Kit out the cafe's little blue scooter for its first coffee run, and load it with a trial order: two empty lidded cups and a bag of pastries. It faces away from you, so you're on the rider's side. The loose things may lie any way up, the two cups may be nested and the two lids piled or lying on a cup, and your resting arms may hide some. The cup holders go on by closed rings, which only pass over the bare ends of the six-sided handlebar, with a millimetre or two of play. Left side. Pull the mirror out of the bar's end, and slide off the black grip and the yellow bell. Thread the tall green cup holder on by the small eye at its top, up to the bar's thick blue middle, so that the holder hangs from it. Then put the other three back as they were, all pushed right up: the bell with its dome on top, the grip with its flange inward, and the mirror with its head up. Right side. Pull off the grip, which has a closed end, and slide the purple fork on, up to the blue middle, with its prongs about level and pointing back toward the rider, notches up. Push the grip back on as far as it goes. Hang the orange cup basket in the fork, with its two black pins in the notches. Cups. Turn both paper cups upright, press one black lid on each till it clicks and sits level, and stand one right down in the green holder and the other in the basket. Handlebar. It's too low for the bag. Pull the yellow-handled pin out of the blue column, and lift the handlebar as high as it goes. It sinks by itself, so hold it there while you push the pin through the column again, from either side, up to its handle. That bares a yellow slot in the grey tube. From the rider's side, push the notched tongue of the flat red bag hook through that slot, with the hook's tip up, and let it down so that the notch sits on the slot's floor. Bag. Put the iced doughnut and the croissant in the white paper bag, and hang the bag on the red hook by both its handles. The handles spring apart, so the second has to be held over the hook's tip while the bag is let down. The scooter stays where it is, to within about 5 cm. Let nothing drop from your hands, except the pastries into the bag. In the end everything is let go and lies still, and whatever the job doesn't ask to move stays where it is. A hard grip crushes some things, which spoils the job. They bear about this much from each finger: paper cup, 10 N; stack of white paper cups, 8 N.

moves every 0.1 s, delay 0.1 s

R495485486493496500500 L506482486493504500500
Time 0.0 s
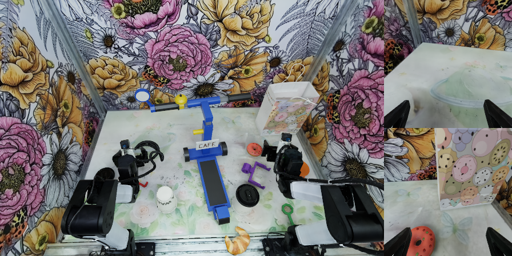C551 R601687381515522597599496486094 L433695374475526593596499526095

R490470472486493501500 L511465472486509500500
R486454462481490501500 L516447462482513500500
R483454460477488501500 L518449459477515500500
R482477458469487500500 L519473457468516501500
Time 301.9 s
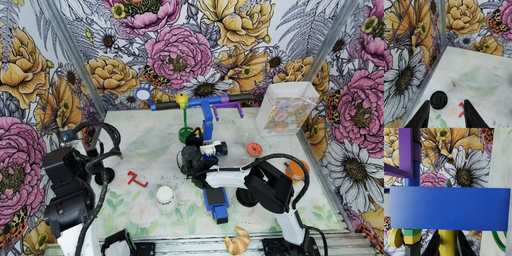C551 R512667383522499597502600500019 L419639334468542585594501535044

R471499496500496500490
R470499496
R475499497500499500490
R482499499500501500490
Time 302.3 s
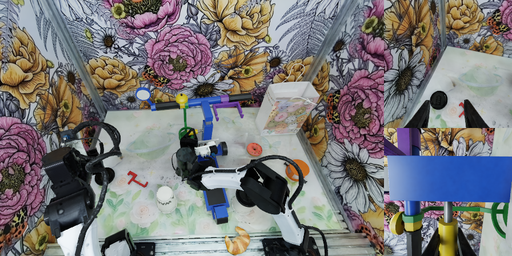C551 R504667381519499598501600501020 L419639334468542585594501535044

R485499500
R486499500499502499490
R487499499499503499490
R487500498499503499490
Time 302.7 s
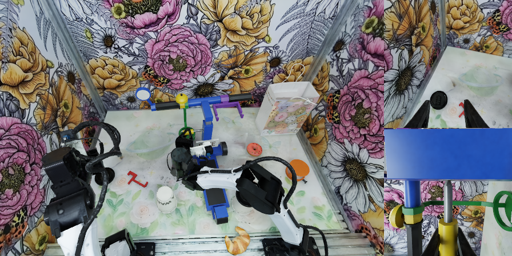C551 R500667382520499598500600501020 L419639334468542585594501535044

R488501498499503499490
R492502498
R495502498
R497501498
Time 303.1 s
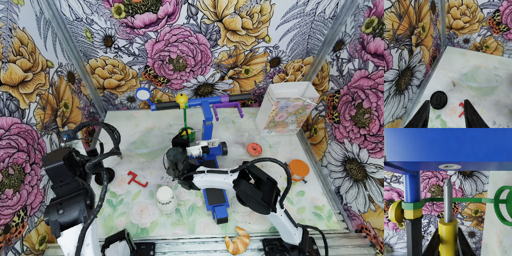C551 R498667381521499598501600501020 L419639334468542585594501535044

R497500498
R497500499
R496500499
R497500499
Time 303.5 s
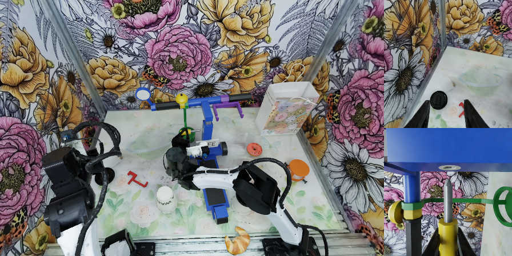C551 R498667381522499598501600501020 L419639334468542585594501535044

R498501499
hold
hold
hold
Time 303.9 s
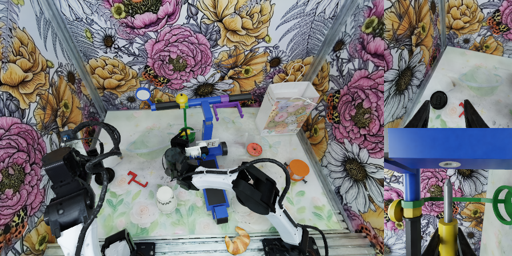C551 R497667381522500597502600500020 L419639334468542585594501535044

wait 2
R498498485500500499490 L507501504502503503500
R496497471500499497490 L514501508505507506500
R495496457500499496490 L519502511507509509500
R499494466 L510503507505505508500
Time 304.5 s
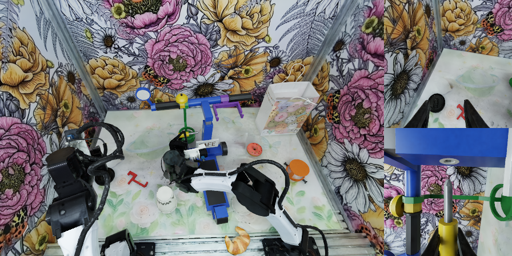C551 R495670375521500598507600499020 L424639337473538588596503528044

R512479473500499493490 L513502511507506511500
R524465480500498489490 L517501514509509514500
R534458481499497483490 L525503518511512517500
R533453480499496481490 L526500519513513519500
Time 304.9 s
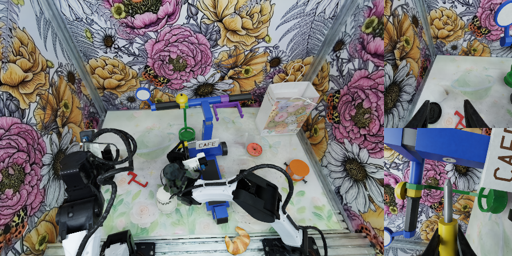C551 R498668366519499598522597497019 L431641341481530593598511517044

R531459482499495479490 L526496520515512520505
R527468483499494477490 L525494520516512520505
R527477485499493475490 L526493519516512520500
R528480487499493474490 L526492519516512520500
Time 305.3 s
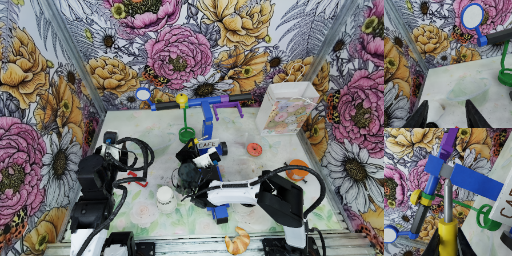C551 R507659362515498599545589495020 L441642348493516598596528502048

R529481489499493474490 L528493520516513519500
R530480492500494475490 L529496521516514519500
R531484495500495475490 L530497520516515519505
R532488497500496475490 L533496518516516520505
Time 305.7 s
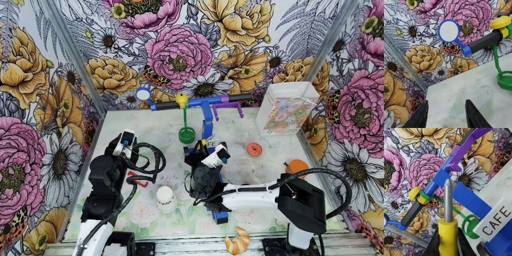C551 R515656358509496600568573496020 L449643355505505600589544494051

R533491499501496475490 L535493517517517520500
R532492500501496475490 L537493516518518520500
R531494501501496475490 L537495515518518519500
R530494502502496476490 L537496514517518519500
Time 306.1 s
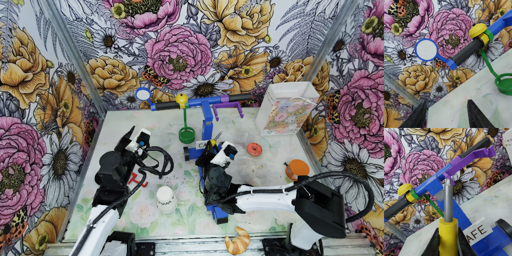C551 R525657359506496600587550497020 L459644363522496598578561485053

R529496503502496476490 L537495512517519519500
R528497503502496476490 L537494511518519519500
R526497504502496476490 L538494511518519519505
R525497504502496476490 L539490511519519519505
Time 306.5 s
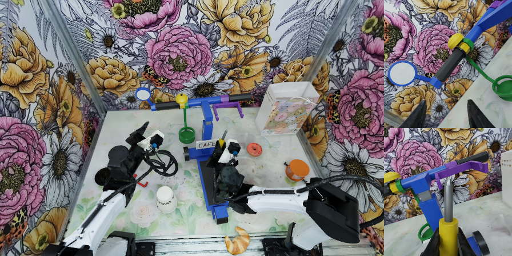C551 R533659361504496600597523498020 L470648370540492591562576479055

R524498506502496477490 L538486512519519519500
R523499506502495477490 L537486512520519519500
R521500507503495477490 L537490512518519519500
R520500506503495476490 L538496511517519519500
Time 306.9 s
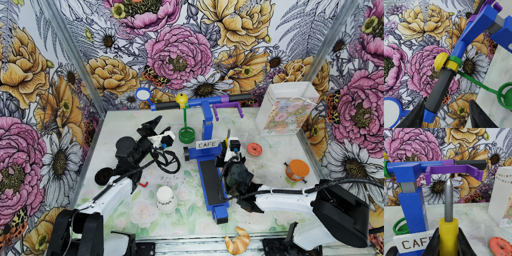C551 R541662364501497600600495499020 L480646376558488581543588482057

R517499507503494476490 L538498511516519519500
R516497507503493477490 L537500511515519519500
R515495508504493478490 L536503512515518519505
R513496509504492477490 L536506512513518519505
